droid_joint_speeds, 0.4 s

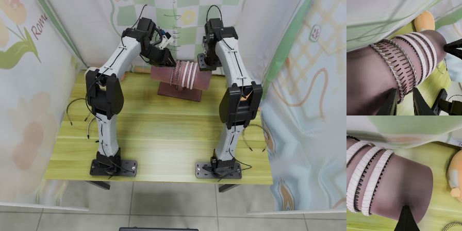R joints 9 108 110 -76 1 0, 405 -169 210, 27 3 -96, 16 -99 1, 0. L joints -17 117 112 -60 40 -2, 421 -15 216, 12 -71 -69, -46 -66 60, 22. Camera -185 -21 885, 46 0 -89, 2 -100 2

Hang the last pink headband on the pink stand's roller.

[0.00, 0.00, 0.00, 0.00, 0.00, 0.00, 1.00, 0.10, 0.06, 0.41, -0.46, 0.04, 0.13, 0.75]
